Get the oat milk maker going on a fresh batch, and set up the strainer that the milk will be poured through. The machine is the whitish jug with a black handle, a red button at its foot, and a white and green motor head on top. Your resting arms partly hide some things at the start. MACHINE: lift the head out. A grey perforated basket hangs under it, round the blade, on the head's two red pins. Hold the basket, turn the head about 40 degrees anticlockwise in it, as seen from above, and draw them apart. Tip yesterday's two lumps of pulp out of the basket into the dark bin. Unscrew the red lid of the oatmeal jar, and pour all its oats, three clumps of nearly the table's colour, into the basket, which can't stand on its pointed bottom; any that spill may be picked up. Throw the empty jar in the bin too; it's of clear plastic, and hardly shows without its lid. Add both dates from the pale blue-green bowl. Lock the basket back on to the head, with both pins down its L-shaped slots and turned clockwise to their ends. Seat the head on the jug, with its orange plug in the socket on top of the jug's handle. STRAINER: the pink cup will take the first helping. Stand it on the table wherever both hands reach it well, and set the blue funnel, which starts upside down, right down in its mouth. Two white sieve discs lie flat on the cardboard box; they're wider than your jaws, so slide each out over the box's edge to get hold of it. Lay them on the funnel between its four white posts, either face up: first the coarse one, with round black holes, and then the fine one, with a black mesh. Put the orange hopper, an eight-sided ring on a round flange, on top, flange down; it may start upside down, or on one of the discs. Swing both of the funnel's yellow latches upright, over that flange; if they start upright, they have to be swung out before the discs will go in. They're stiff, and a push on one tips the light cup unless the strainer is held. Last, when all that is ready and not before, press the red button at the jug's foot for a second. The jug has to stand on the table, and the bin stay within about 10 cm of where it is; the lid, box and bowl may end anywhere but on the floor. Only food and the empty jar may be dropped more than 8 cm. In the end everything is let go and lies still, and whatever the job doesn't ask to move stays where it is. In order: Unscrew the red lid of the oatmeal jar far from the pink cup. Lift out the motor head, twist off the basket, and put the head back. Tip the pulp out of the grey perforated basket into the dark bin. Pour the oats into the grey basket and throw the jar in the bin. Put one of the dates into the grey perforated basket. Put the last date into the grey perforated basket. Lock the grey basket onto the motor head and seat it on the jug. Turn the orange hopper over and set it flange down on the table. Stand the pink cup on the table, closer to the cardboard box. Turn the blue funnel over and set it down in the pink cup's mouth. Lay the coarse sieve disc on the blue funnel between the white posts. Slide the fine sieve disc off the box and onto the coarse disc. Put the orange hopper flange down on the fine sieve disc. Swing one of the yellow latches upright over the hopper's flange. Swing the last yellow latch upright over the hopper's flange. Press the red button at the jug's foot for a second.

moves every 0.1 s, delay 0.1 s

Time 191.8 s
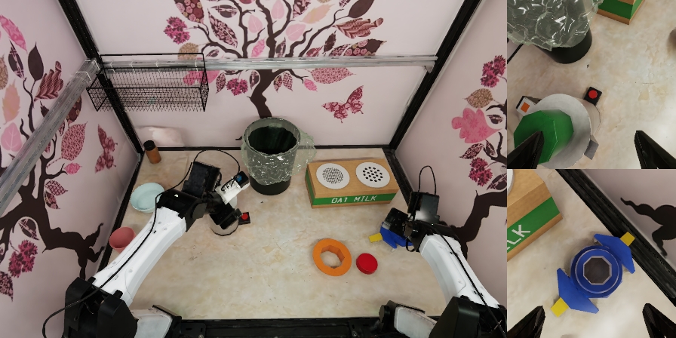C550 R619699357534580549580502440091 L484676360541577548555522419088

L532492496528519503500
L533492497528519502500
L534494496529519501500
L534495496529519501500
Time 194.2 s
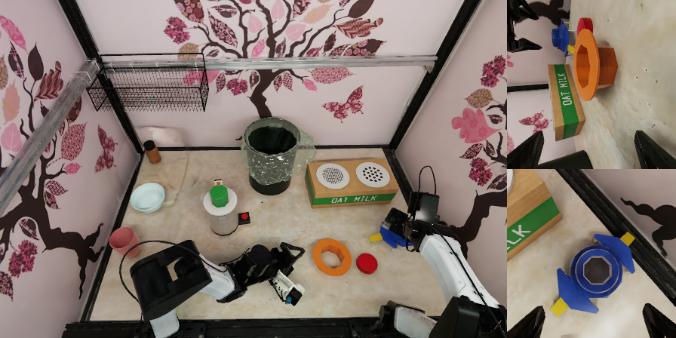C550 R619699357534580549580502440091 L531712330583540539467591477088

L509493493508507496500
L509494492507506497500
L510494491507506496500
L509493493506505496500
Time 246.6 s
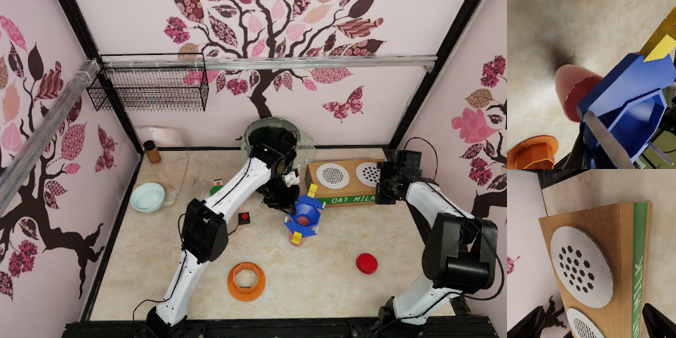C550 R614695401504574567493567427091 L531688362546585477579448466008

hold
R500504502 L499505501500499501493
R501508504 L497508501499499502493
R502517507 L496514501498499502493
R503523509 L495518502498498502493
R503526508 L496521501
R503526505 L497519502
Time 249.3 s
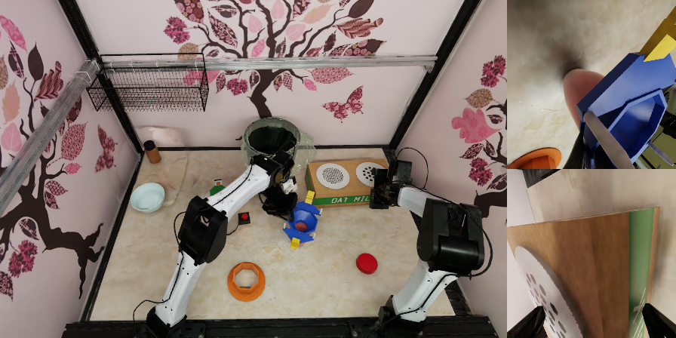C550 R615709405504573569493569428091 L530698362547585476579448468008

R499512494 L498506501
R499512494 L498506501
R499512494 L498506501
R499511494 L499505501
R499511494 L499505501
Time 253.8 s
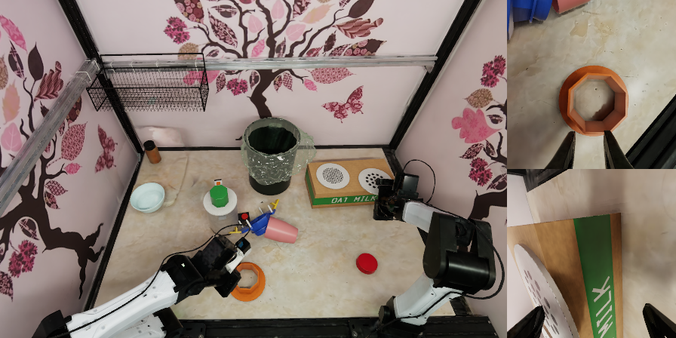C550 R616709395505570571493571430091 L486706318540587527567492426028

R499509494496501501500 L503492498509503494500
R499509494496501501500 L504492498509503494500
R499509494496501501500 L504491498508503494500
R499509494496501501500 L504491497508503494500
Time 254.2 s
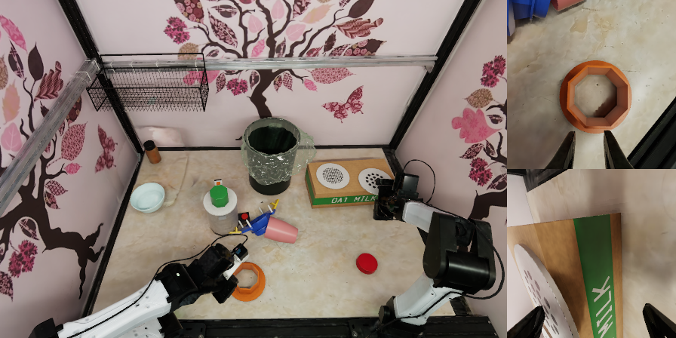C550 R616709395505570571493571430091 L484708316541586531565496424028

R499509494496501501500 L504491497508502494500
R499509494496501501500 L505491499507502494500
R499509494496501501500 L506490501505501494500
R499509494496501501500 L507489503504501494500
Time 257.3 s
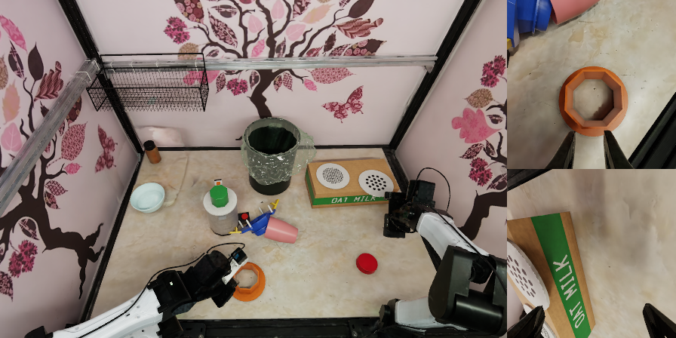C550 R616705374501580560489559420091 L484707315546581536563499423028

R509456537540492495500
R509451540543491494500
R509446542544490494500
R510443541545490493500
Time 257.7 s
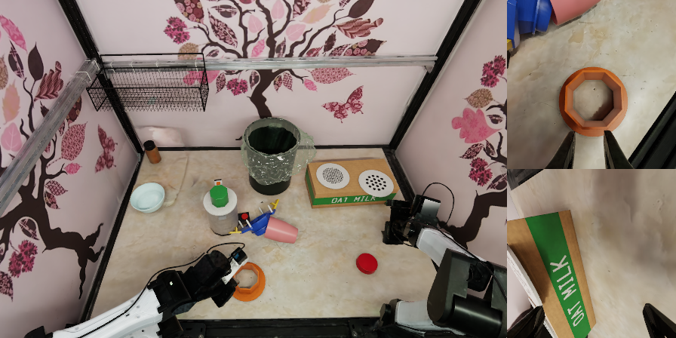C550 R616709372497570571489570430091 L485706315546581537563499423028

R510441540546490492500
R509445537545490492500
R508447534544490492500
R508444533544490492500
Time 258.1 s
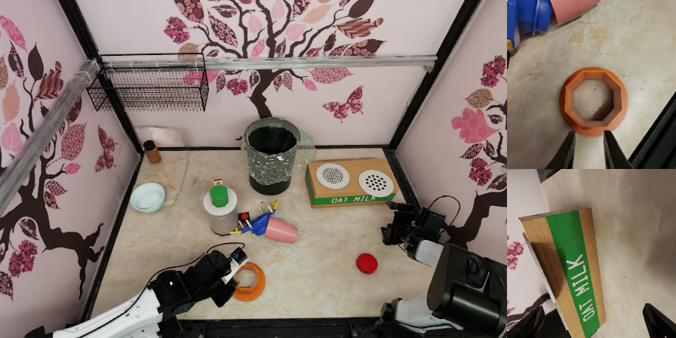C550 R618709374492553585490584447091 L485706315546581537563499423028

R508440531545490491500
R507440529544490491500
R506442526543491490500
R504441522537492489500
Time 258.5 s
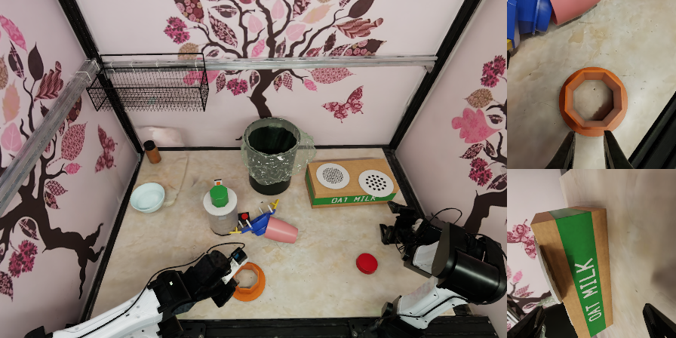C550 R620710377487534593489593464091 L485706315546581537563499423028

R503443519533494489500
R503445517530495488500
R503454515526496489500
R503458512522496491500
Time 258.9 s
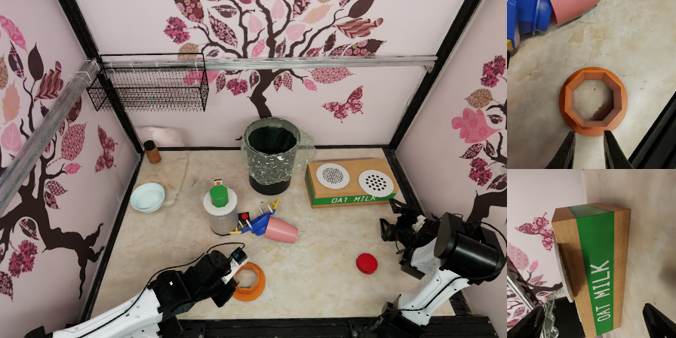C550 R620707379484521596491597477091 L485706315546581537563499423028

R502457511520497491500
R502456511519497491500
R502459511518497491500
R502460511517497491500
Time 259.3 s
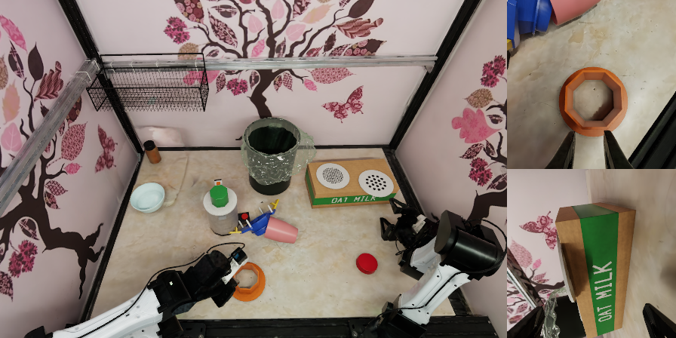C550 R620707379484518597491598480091 L485706315546581537563499423028

R502460511517498491500
R503462510517498492500
R503464510516499492500
R502470508513499492500
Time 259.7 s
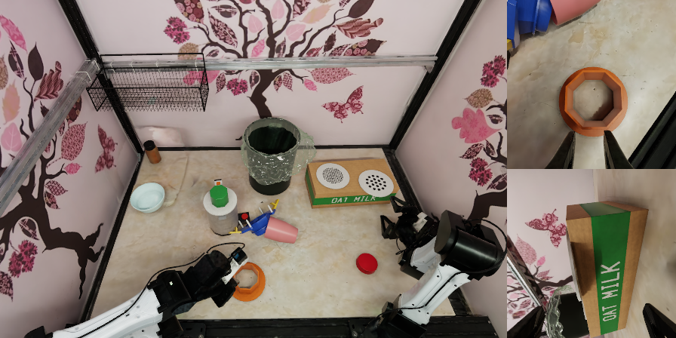C550 R620703380483514598493599485091 L485706315546581537563499423028

R501478505510499494500
R501485502507500495500
R501489501505500496500
R501493501503500498500
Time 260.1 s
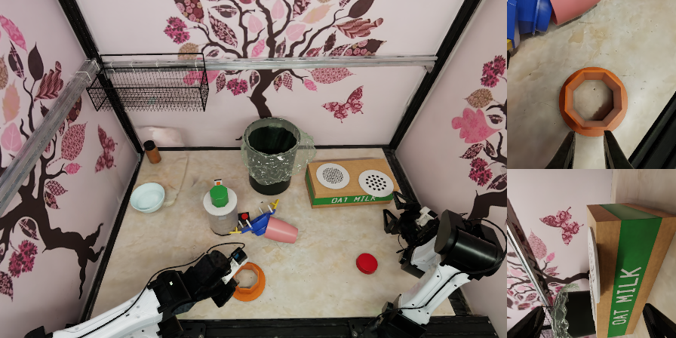C550 R620698381482506598498600493091 L485706315546581537563499423028

R501496500
hold
hold
hold
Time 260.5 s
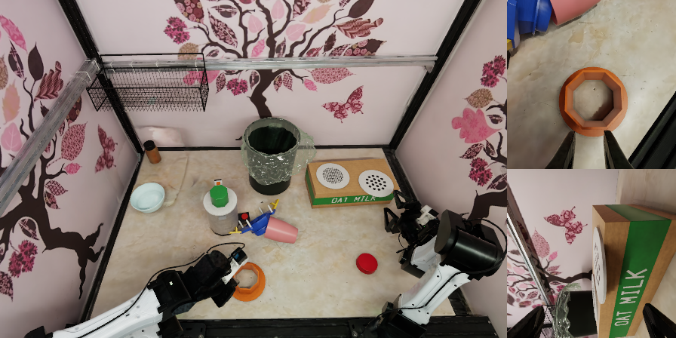C550 R620697381482505598499600495091 L485706315546581537563499423028

R498502502499500500463
R496505505499500500463
R495508510498501500480
R494511514
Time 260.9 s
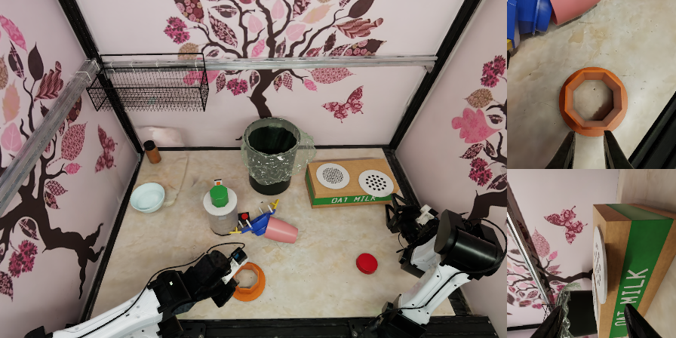C550 R620696381481504598499600495055 L485706315546581537563499423028

R496513517498502501500
R500514516497503501500
R503512512498503501500
R503509511498504501500
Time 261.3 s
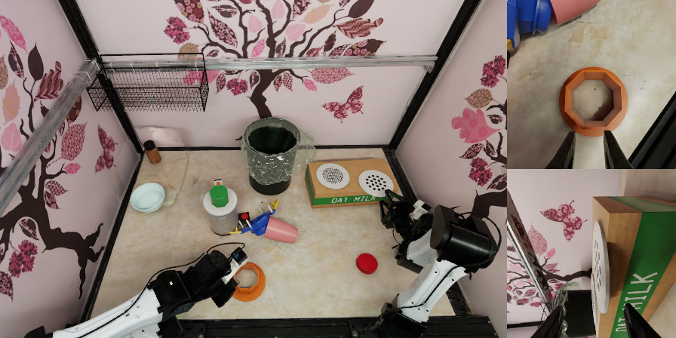C550 R617697386479504598500600496055 L484707315546581537563499423028

R503511509497503502500
R501511510497503502500
R502512509497503502500
R502514509497503502500
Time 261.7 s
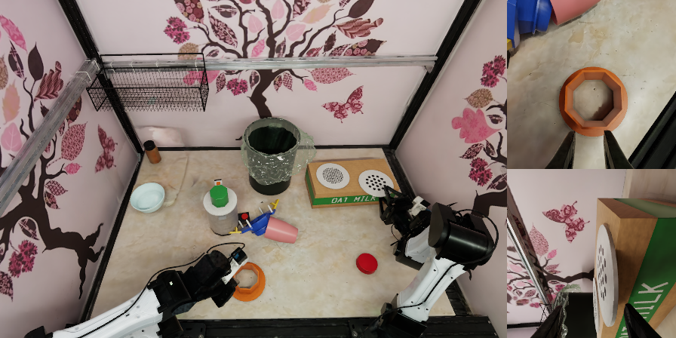C550 R617696389480503598501600498055 L484707315546581537563499423028

R502514509496503503500
R503512507497503502500
R503510504497503502500
R503512501496503502500
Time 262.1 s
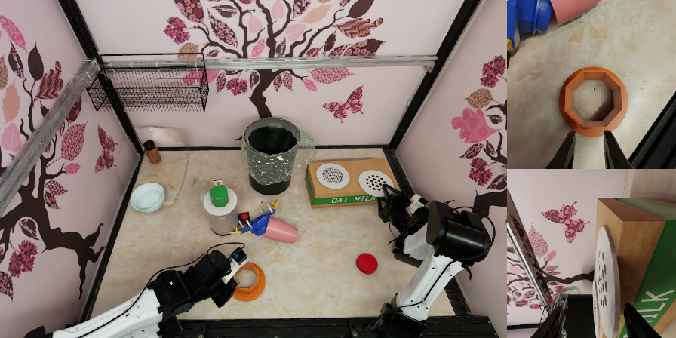C550 R616697392480502598501600498055 L484707315546581537563499423028

R503513501496503502500
R502513500496503503500
R502513500496502503500
R502511500496502502500
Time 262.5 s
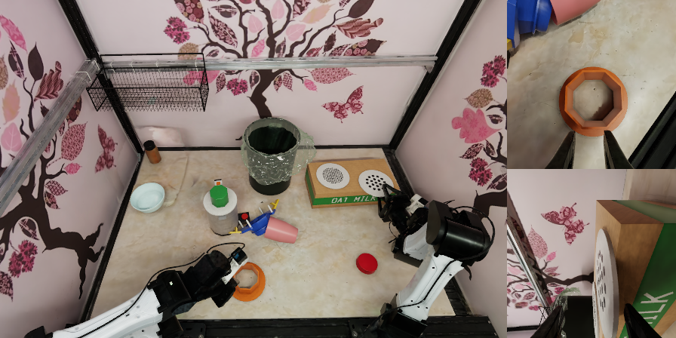C550 R617698392481503598501600497055 L484707315546581537563499423028

R501508500497501501500
R501505500
R500503500
R500502500
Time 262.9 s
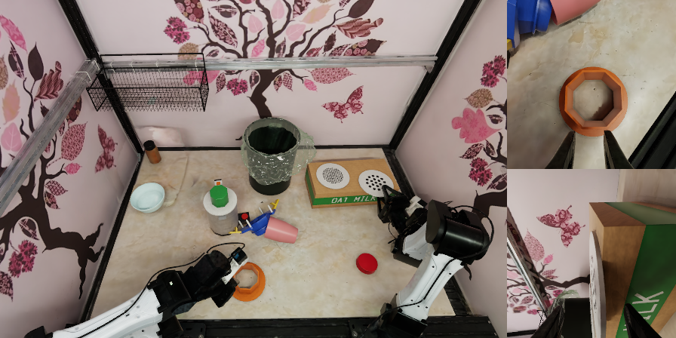C550 R617699392482505598499600495055 L484707315546581537563499423028

hold
hold
hold
hold
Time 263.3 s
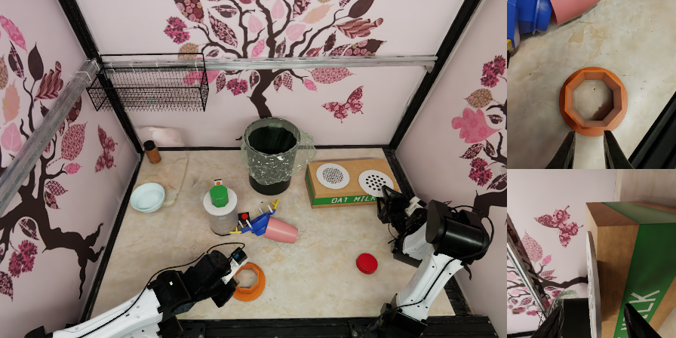C550 R617700392482506598499600494055 L484707315546581537563499423028

hold
R501497493501500500537
R502496486501500500537
R501494476501499499520
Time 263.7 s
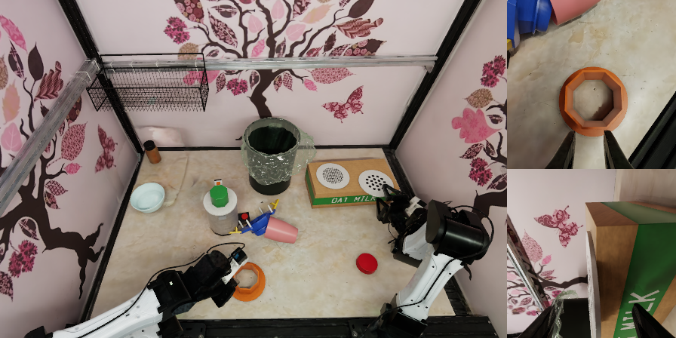C550 R617701392483506598498600493080 L484707315546581537563499423028

R501490468502498498500
R493483471503494493500
R485481477505490489500
R473486485504485484500
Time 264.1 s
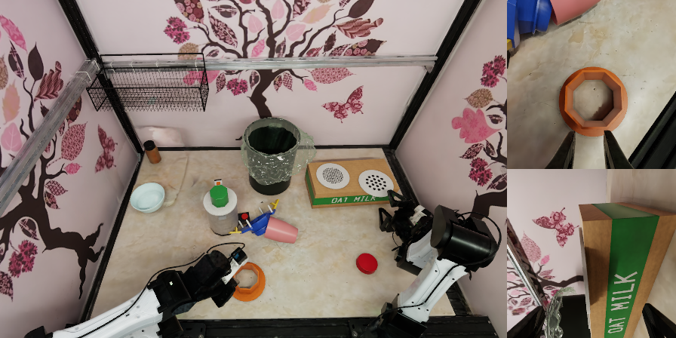C550 R618701384483509598499600491091 L484707315546581537563499423028

R465495489501482482500
R460501491499480480500
R456503493499478479500
R455505493499478478500
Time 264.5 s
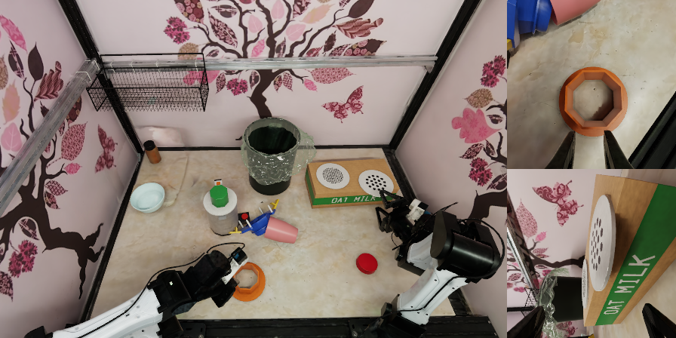C550 R609697382470511595517598494091 L484707315546581537563499423028

R457506493499478478500
R459504494500478478500
R460503494501478478500
R460505493500478478500
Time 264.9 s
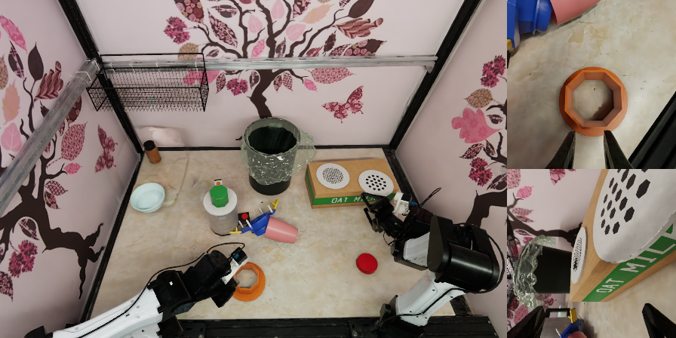C550 R595699382454520586537593498091 L484707315546581537563499423028

R460506492500478478500
R461506491500478479500
R463506490500478479500
R465506489500479479500
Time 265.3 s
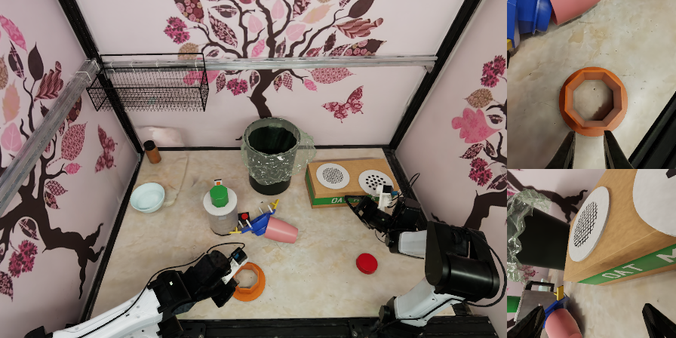C550 R581700381441531574555583509091 L484706315546581537563499423028

R466505488500479479500
R468505488501480478500
R469504488501480478500
R470504487500480478500
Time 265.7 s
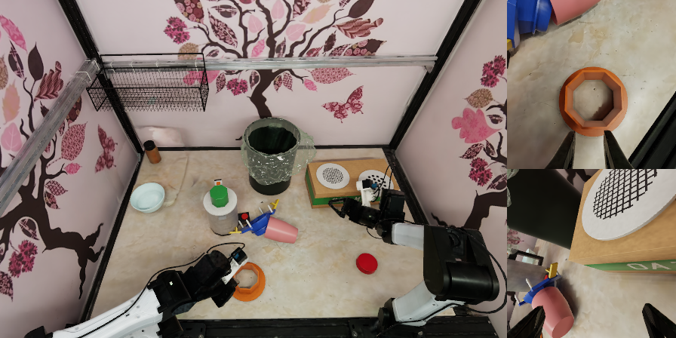C550 R568702379433544560567571523091 L484706315546581537563499423028

R472503487500480479500
R473502487500480479500
R474503486500480479500
R475504484499480479500
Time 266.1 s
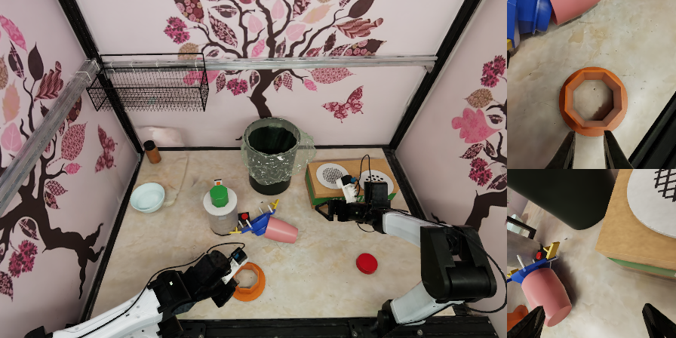C550 R556703376432557546573556539091 L484706315546581537563499423028

R476507484498480479500
R478509483497481478500
R479511483496481478500
R480510482496481478500
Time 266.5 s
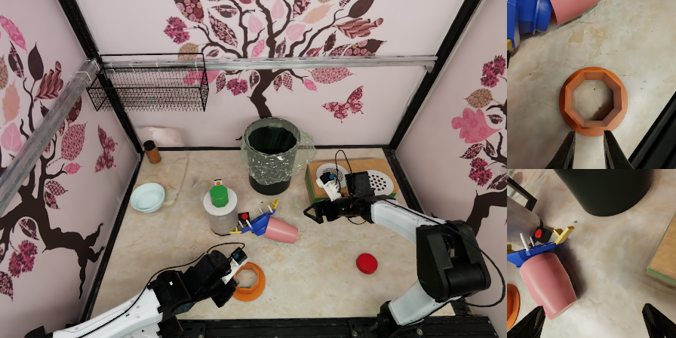C550 R545703373436569533573540555091 L484706315546581537563499423028

R481509482497480478500
R482508482497480478500
R483508481496480478500
R484507481496481478500
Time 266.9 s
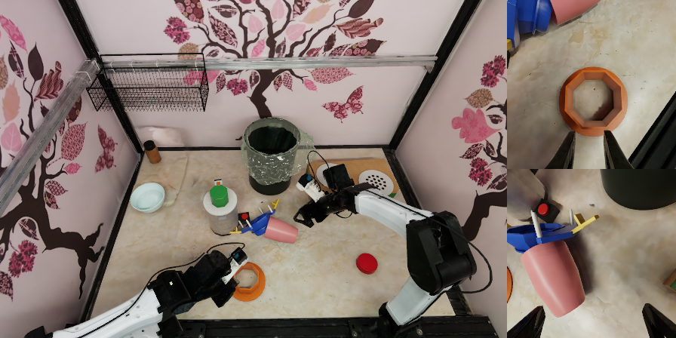C550 R536705369446581521566526571091 L484706315546581537563499423028

R485507481496481478500
R486507480496481478500
R489506480496482479500
R496506483496486483500
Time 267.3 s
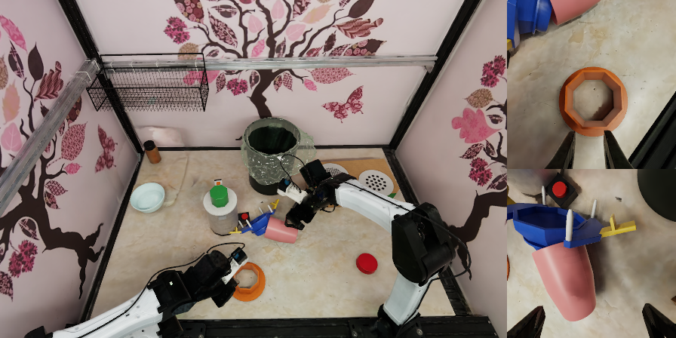C550 R527706366459591511554514583091 L484706315546581536563499423028

R499505484496488484500
R500505486496490486500
R499504487497491487500
R499504487497491489500
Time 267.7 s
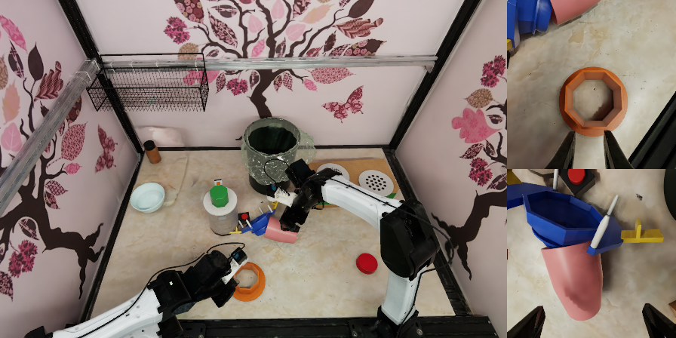C550 R524707363470595507544507589091 L484706315546581536563499423028

R501503488497493491500
R501502490497494491500
R500502490497494491500
R498502490497493491500
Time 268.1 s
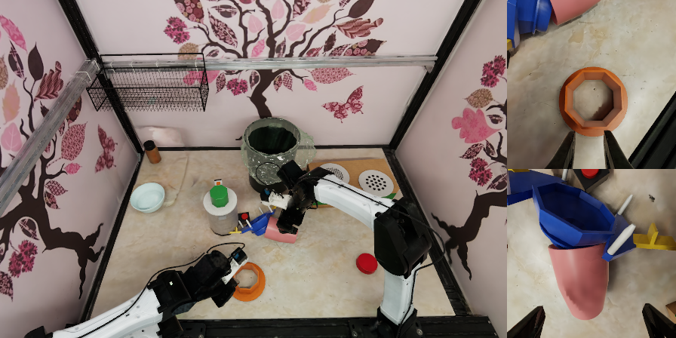C550 R522707361477597505538504593091 L484706315546581536563499423028

R500503490496495493500
R504503491496497494500
R506503492496499496500
R506502493497499497500
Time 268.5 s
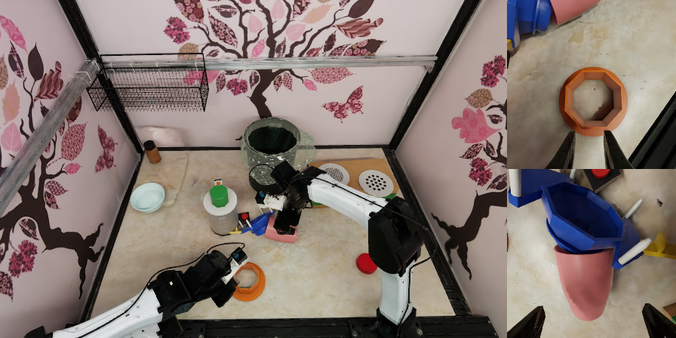C550 R521708360482598504533503594091 L484706315546581536563499423028

R504502494497499497500
R504502494497500497500
R503502495497500498500
R502501496
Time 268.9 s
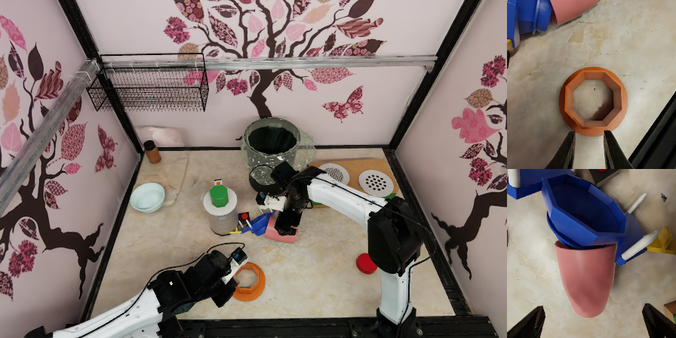C550 R521708359484599502533503594091 L484706315546581536563499423028

R501500497
hold
hold
hold
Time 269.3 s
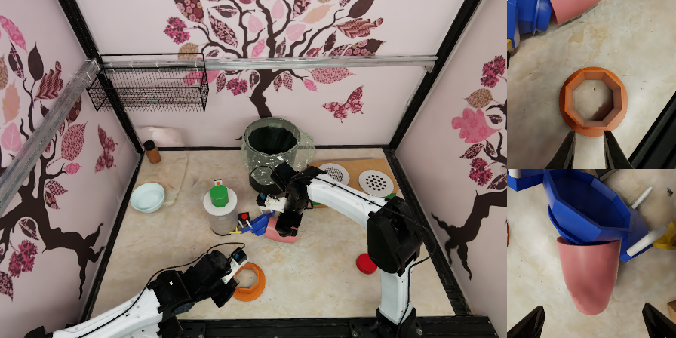C550 R522708358485599501533504594091 L484706315546581536563499423028

R497504500
R495509500
R493517499
R492523500
R494526499
R496527499
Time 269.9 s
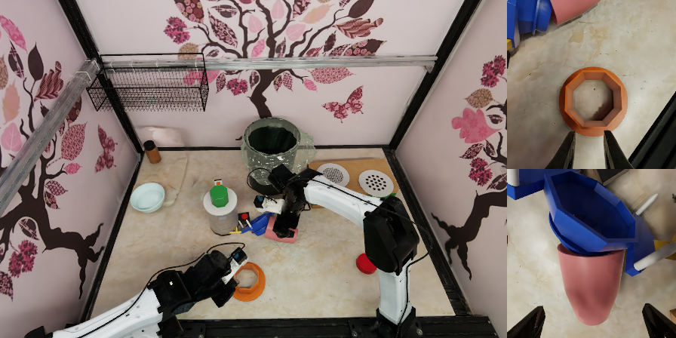C550 R520711358484599501531504595091 L484706315546581536563499423028

R497525500
R497522501
R498517501
R499515500
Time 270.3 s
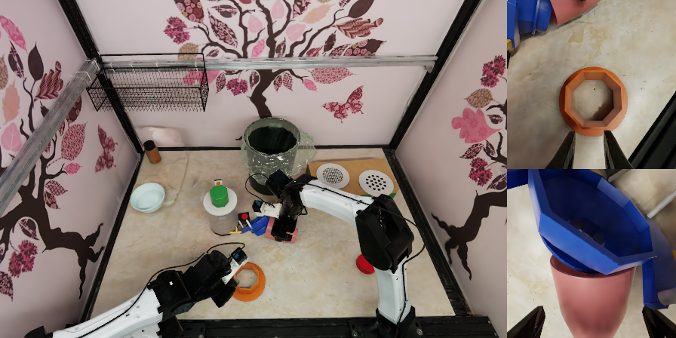C550 R519717358485599501531504595091 L484706315546581536563499423028

R499515499
R500516498
R500516497
R501516498
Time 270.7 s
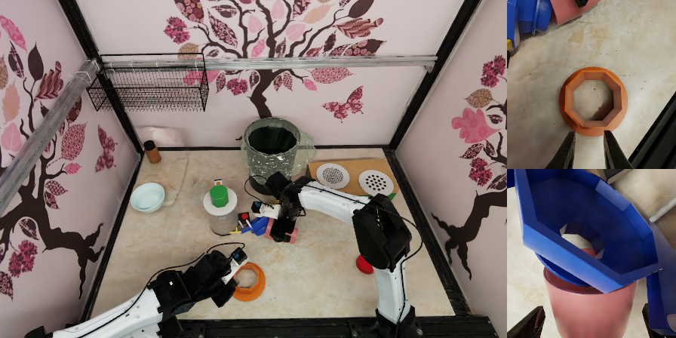C550 R518720359484599501531504595091 L484706315546581536563499423028

R501515498
R501513498
R502511497
R502508497
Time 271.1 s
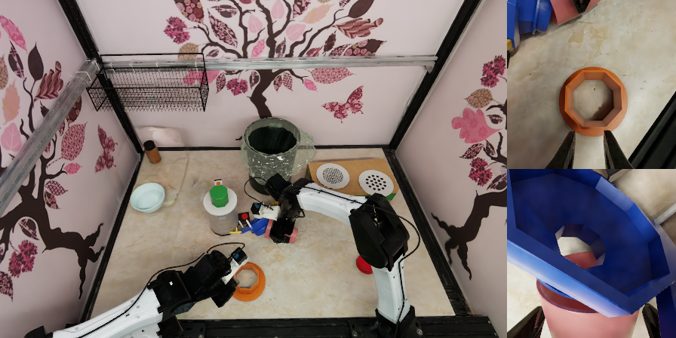C550 R518722359484599501531504595091 L484706315546581536563499423028

R502508496
R502508496
R503507496
R503506497
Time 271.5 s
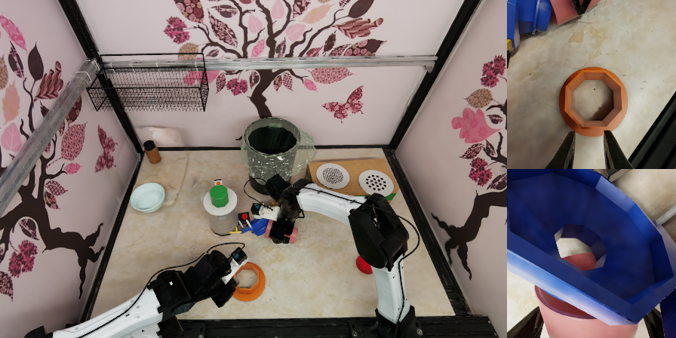C550 R518723359484599501531504595091 L484706315546581536563499423028

R501503499
hold
hold
hold
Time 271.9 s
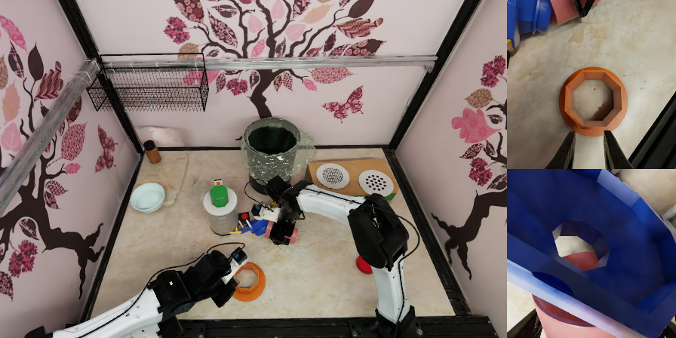C550 R518724358484599501533504594091 L484706315546581536563499423028

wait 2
R501501499500500500495
R501501499500500500495
R500500500500500500490
R499498501500500500490
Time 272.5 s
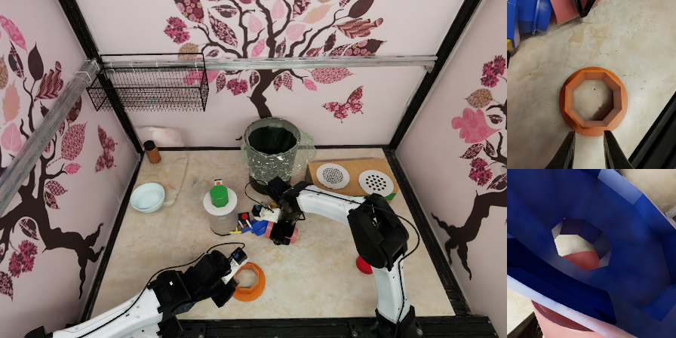C550 R518724358485599501533505594085 L484706315546581536563499423028

R499498501500500500490
R499498501500500500490
R499498501500500500490
R499498501500500500490
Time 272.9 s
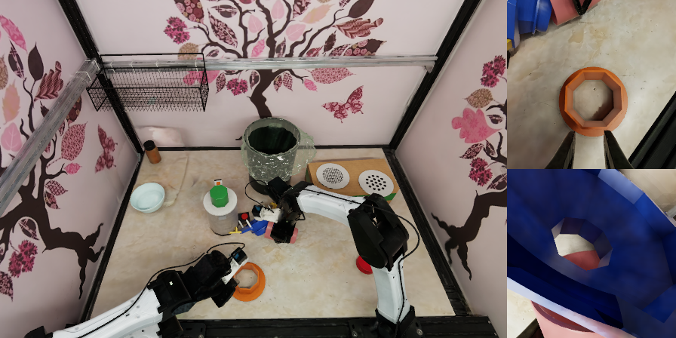C550 R518724358485599501533505594070 L484706315546581536563499423028

R499498501500500500490
R499498501501500500490
R499498501501500500495
R499498501501500501495
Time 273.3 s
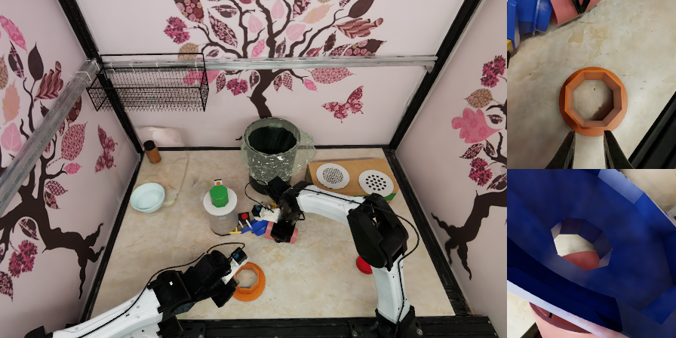C550 R518724358485599500533505594067 L484706315546581536563499423028

R499498501501500501495
R499498501501500500505
R499498501
R499498501
R503498500
R506498499
R513497497
R519496495
R523491492
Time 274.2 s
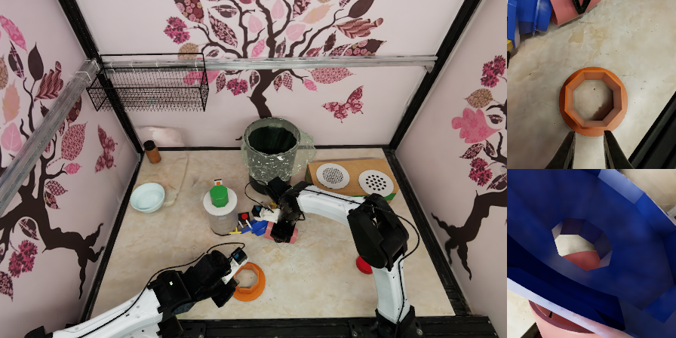C550 R519724357485599501533505594067 L484706315546581536563499423028

R525487493
R523478494
R522471493
R520470493501497504500
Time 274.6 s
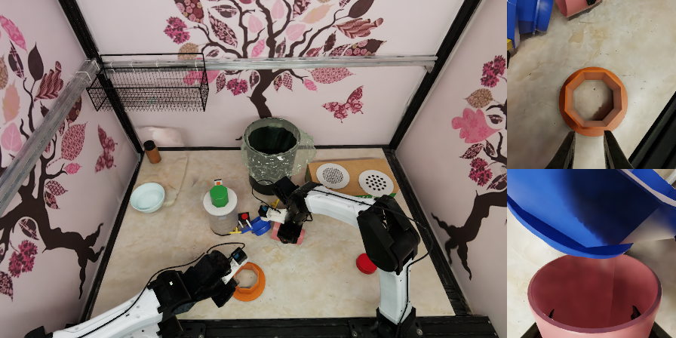C550 R524721356485599501534504594067 L484706315546581536563499423028

R519472492501497506500
R516480493502497512500
R511486494503497517500
R506491496505496523500
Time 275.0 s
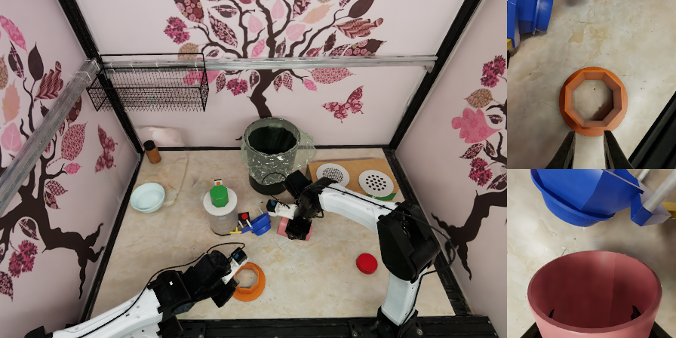C550 R530714355479598503535504594067 L484706315546581536563499423028

R500491501508496527500
R495489505510495530500
R491487507511495531500
R488485508513494532500
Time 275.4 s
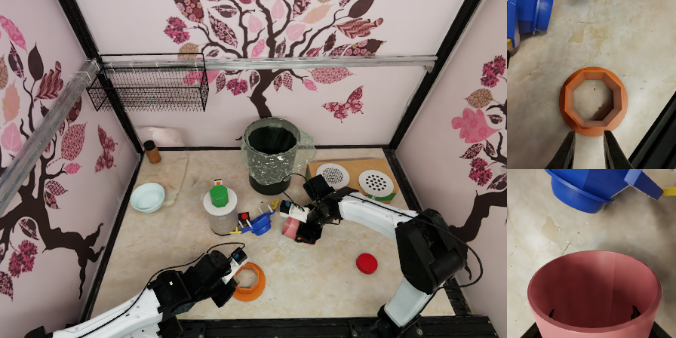C550 R534714354459591506535509593067 L484706315546581536563499423028

R487483507513494532500
R485482506514494532500
R484479507515494533500
R484478506515494533500
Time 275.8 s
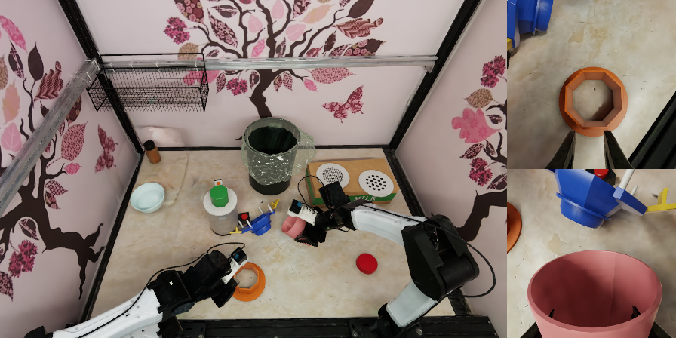C550 R534714354437577512532511594067 L484706315546581536563499423028

R485476505515494533500
R487474504515494534500
R489475503515493534500
R492478501514492533500
